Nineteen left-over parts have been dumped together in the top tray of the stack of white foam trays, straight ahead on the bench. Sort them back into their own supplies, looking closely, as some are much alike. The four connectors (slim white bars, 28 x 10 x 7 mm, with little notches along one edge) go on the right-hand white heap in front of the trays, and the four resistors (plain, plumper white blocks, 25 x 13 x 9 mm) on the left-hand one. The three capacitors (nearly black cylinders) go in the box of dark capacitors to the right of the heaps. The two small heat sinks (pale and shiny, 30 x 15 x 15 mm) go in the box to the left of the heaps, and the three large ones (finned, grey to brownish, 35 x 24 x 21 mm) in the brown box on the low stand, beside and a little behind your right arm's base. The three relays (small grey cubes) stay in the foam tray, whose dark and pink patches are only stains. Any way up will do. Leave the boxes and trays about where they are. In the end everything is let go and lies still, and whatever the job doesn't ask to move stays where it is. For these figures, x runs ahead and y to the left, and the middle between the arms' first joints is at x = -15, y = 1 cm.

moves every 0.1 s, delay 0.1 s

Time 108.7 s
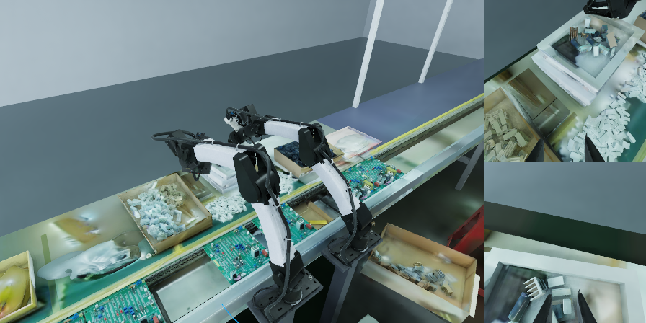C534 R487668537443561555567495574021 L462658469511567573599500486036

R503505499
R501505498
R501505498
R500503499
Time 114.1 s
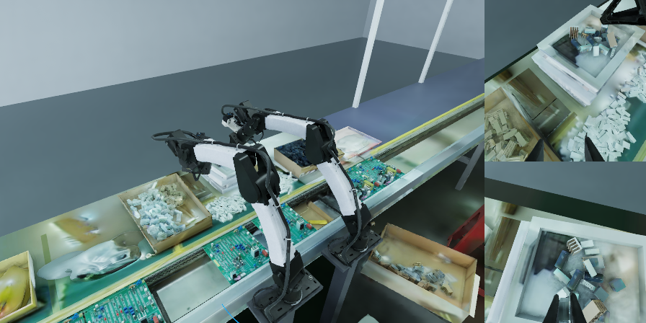C534 R488662512452576544565497576009 L462659469510568573599500486036

R508488471498502497500
R508488479
R507486487
R506485492
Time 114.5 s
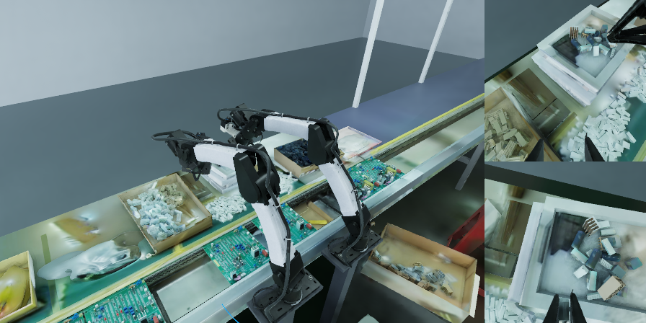C534 R489664505456580542566497575009 L462659469510568573599500486036

R504483494
R504482494
R504482494
R504482494
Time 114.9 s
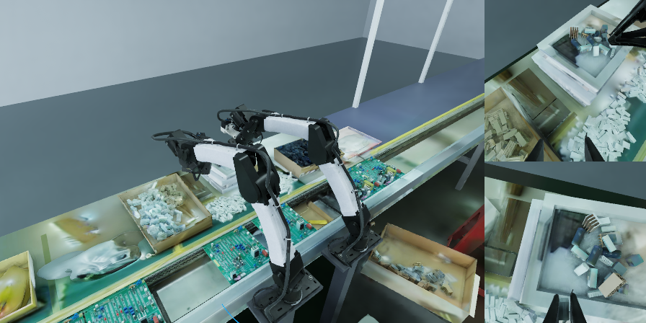C534 R490664505457580542566496575009 L462659469510568573599500486036

R502483496
R501489498
R500498499
R500503500
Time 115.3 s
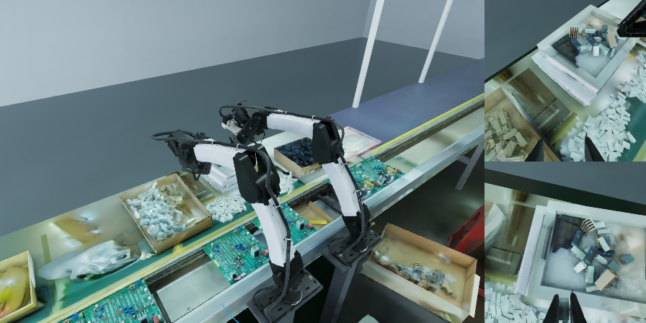C534 R490659504455578544566496575009 L462659469510568573599500486036

R500504500
R500503500
R500503500
hold
hold
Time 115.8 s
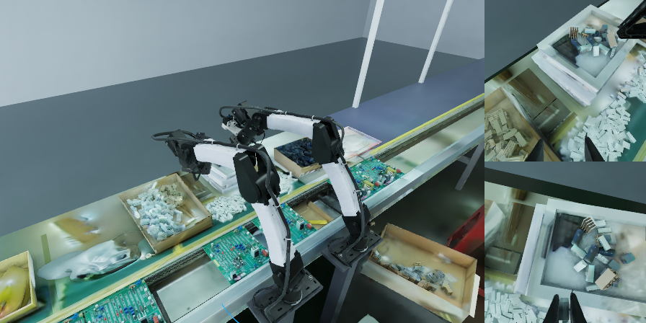C534 R491659504455578544566496575009 L462659469510568573599500486036

hold
R498497491499498500495 L495501495
R497493482499496500495 L490502490501502500500
R493492461500491501495 L484503486501505501500
R491490444501487502505 L480503483502508501500
R488497432503481505500 L480502485503508502500
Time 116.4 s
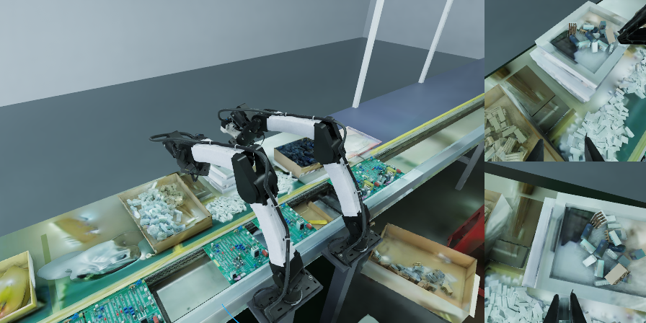C534 R489660494453579540561496579009 L460660466514569571599498483036

R487506427504478506500 L485500489504507503500
R491534435503478504500 L492497495504506503500
R493556446502479502500 L497496498503504502500
R498570466501483500500 L497497498503502501500
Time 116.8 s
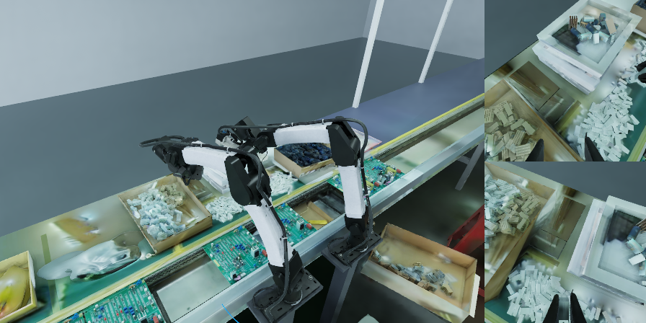C534 R484666473437570534544496590009 L457660464516568571598500478036

R501574480500487499500 L497499498
R501563490500491499500 L498499498
R501563493498493496500 L497499497
R503556494497495494500 L497500497
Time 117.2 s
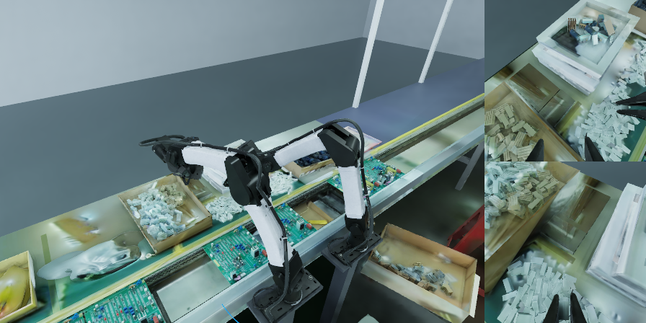C534 R483684469432567531537495593009 L457660464516568572597501477036

R502545496497496495500 L498500498
R501531497498497497500
R501524497498497497500
R502521497498497497500
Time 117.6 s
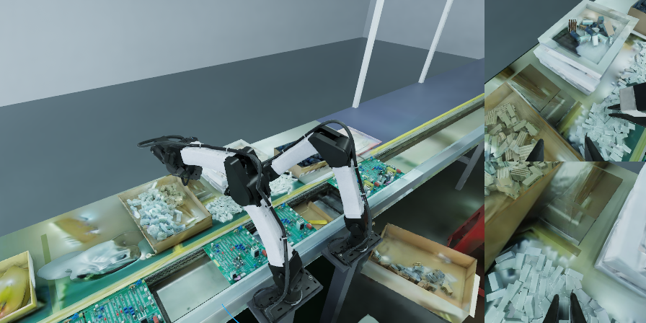C534 R484691468433568530536495593009 L456659463517567573597501477036

R502519497498497497500
R502519497498497496500 L500502500
R502518497498497496500 L501502500
R501518498498497496500 L501502500
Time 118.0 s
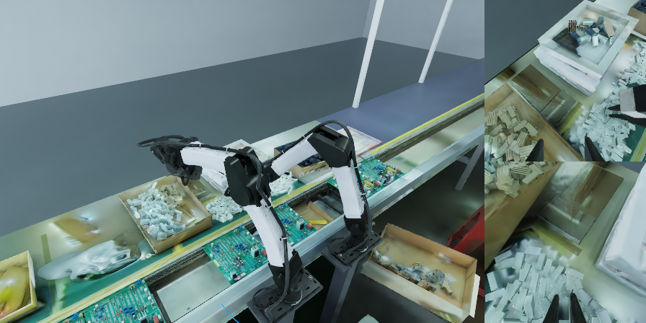C534 R484691468432567530536495593009 L456659463516567573597501477036

R501518498498497496500 L501502499
R501514498498498497500 L501502499
R500505500 L501502499
hold
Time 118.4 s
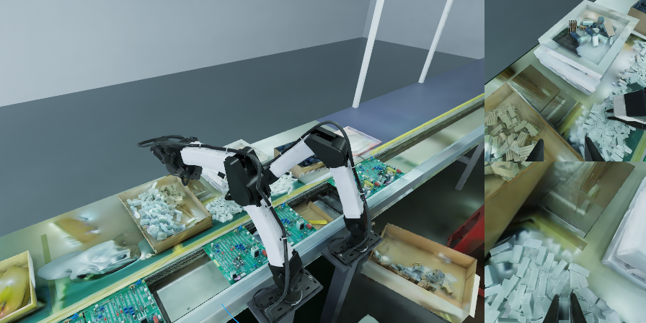C534 R484696467434570527533495594009 L456659463516567573597501477036

hold
R499499502
R499498501
R499498501
R498498501
R498498501
R498498502
R499498502
R499498501
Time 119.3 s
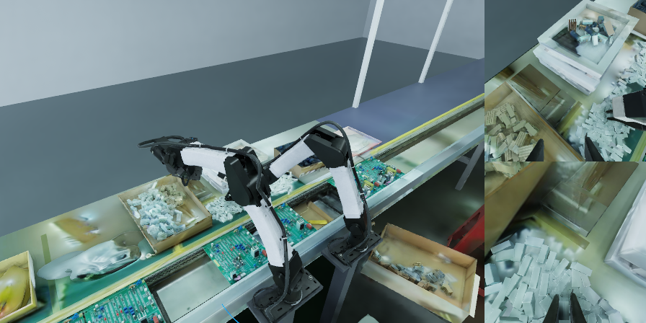C534 R484696467434570526533495594009 L456660463517567573597501477036

hold
hold
R500499501500500500514
R500499501500500500513
R500499500500500500507
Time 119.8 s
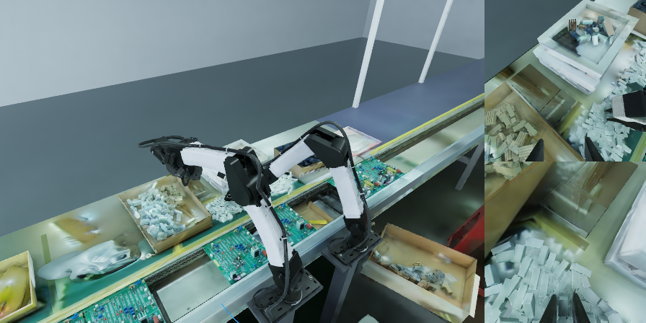C534 R484696467434570526533495594021 L456660463517567573597501477036

hold
hold
hold
R500484500
R500469500
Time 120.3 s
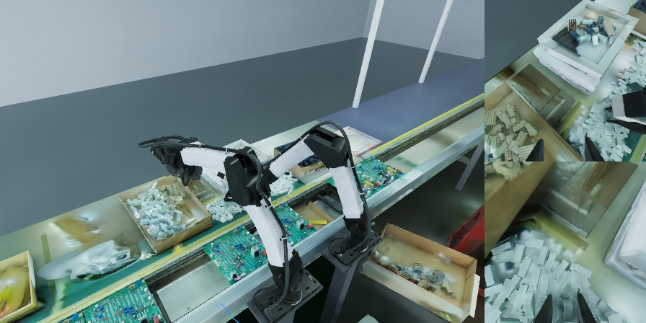C534 R484696467435572526533496594021 L456660463517567573597501477036

R498441502504494501500
R496415504507489504500
R497404520511485505533
R503409536513483504533
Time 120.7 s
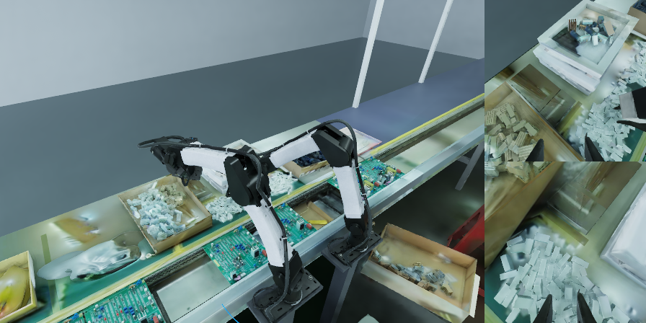C534 R485681467438576521525494597037 L456660463517567573597501477036

R513439556514484501516
R519464567514484498500
R521485573512485496500
R521502574511485493500
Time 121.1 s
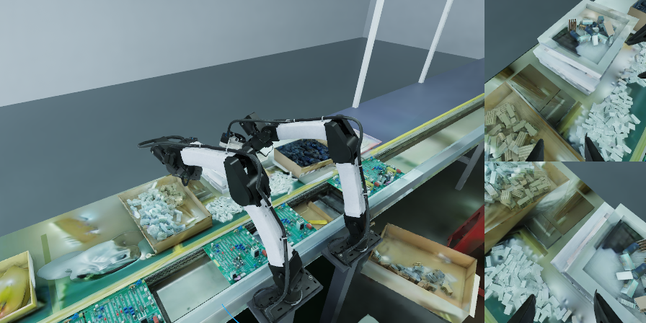C534 R492663491437574524515482597053 L456660463517567573597501477036

R520509568508488494500
R517506563507491496500
R512508549505495498500
R508514538504498500500
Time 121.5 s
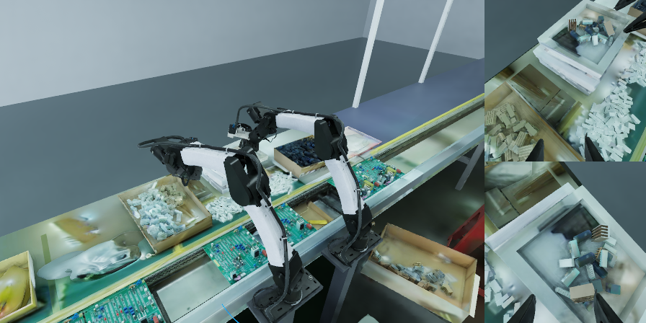C534 R499666514441577525508475596053 L456660463517567573597501477036

R504518520
R500518509
R498510504
R499507501
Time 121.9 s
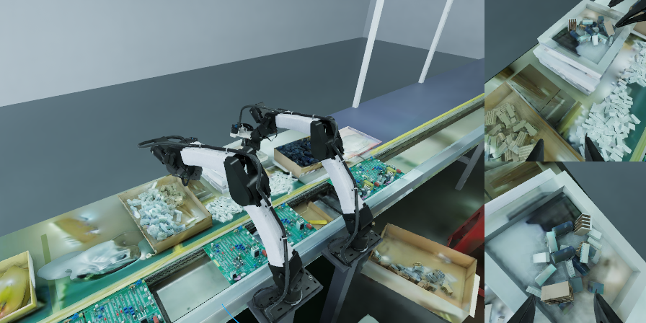C534 R500670519442577526508473596053 L456660463517567573597501477036

R500507500
R500507500
R500507500
R500507500
R501508500
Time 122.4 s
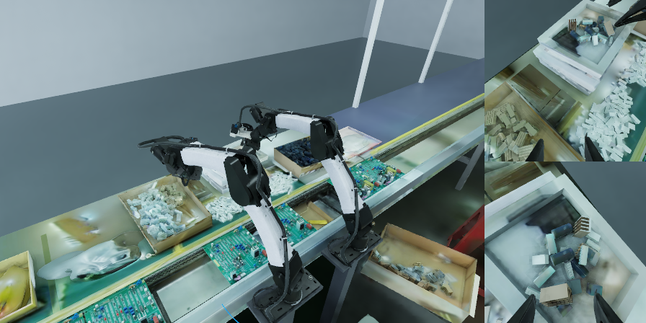C534 R500670519441576526507473596053 L456660463517567573597501477036

R502508500
R502507499
R501506499
R501503499
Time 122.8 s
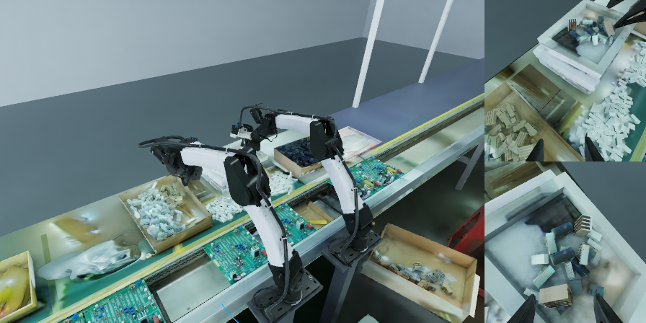C534 R500671520441577525507474596053 L456660463517567573597501477036

R500502499
hold
hold
hold
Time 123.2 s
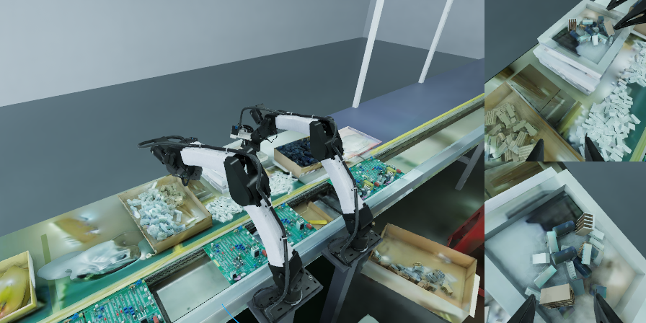C534 R500672519441577525507474596053 L456660463517567573597501477036

R499506499499497499500
R498513498498495497500
R498518498498492496500
R498514500499491496500
R497503502501492499500
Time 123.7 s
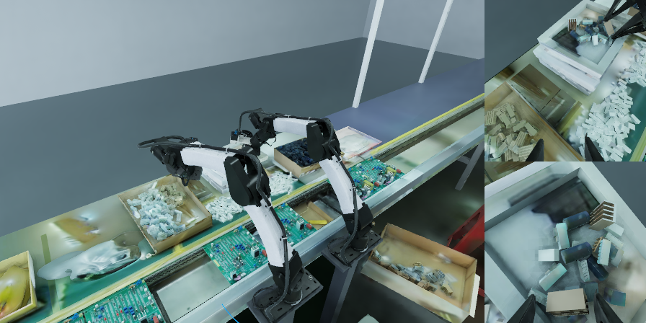C534 R501680518444581518500479598053 L456660463517567573597501477036

R498499503502493500500
R498498502501496500500
R499498502
R500498502
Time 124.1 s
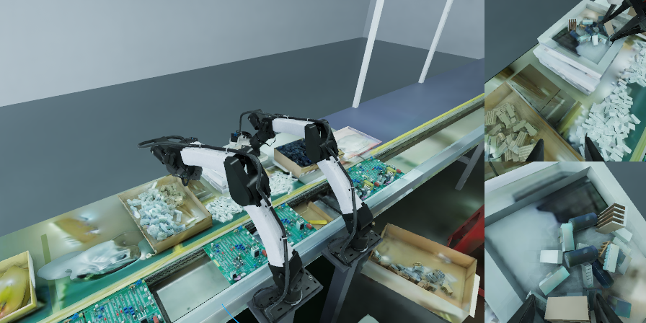C534 R500680518442580515495478597053 L456660463517567573597501477036

R500498502
R500498502
R500498502
R500498502
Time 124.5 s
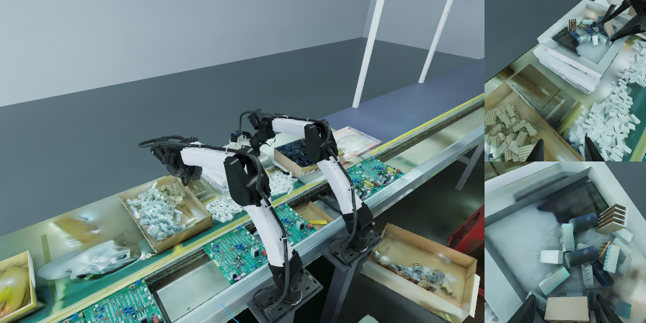C534 R500680518443581515494478597053 L456660463517567573597501477036

R500498502
R500498502
R500498501
R500498501
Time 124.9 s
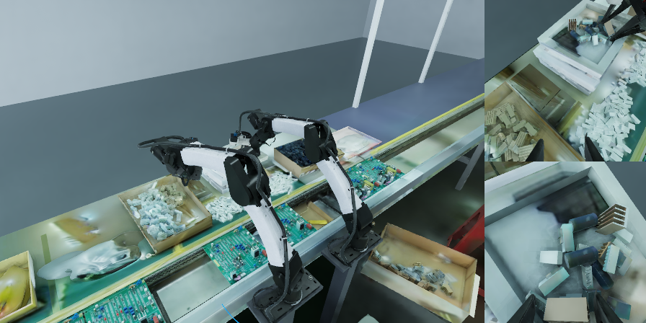C534 R500680518443581515494478597053 L456660463517567573597501477036

R501498501
R500498501
R500498501501500500495
R500498501501500500495
R500498501501500500490
R500498501501500500490
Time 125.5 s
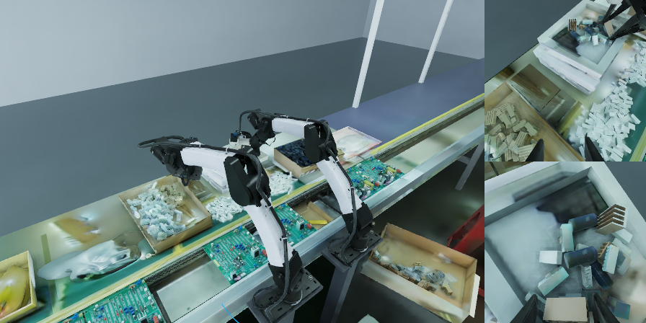C534 R500680518443581515494478597045 L456660463517567573597501477036

R500497501501500500490
R500496500501500500490
R500478500503500502491
R500461500506500505492
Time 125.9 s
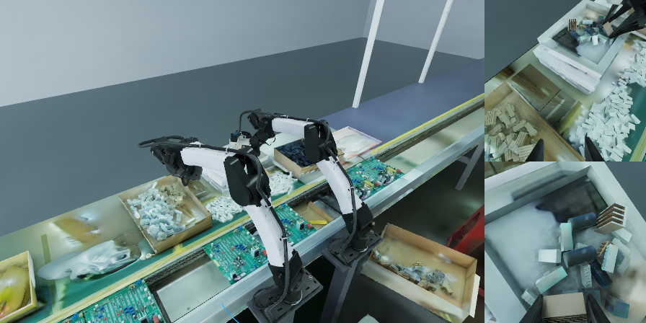C534 R500680518443581515494478597037 L456660463517567573597501477036

R500444499509500507495
R501428498512500509505
R501428497512500509500
R501439497510500508500
